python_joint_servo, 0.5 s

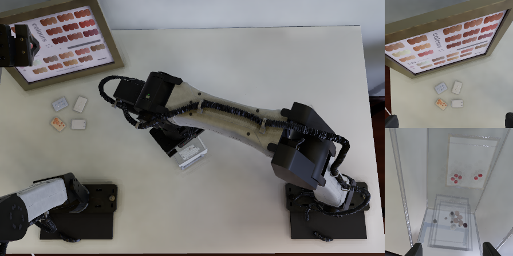R joints 66 123 106 -83 -7 27, 129 40 89, -18 -11 -98, 62 -78 -3, 53. L joints 12 78 97 -84 7 12, 278 350 296, 44 -3 -90, -3 -100 1, 93. Camera 2 0 851, 20 2 -98, -1 -100 -3
right.servo_j([1.159, 2.141, 1.846, -1.446, -0.127, 0.473])
right.gripper.move(0.053)
left.servo_j([0.214, 1.359, 1.697, -1.467, 0.118, 0.215])
left.gripper.move(0.093)

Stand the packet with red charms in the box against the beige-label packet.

right.servo_j([1.168, 2.108, 1.936, -1.473, -0.008, -0.389])
right.gripper.move(0.043)
left.gripper.move(0.094)
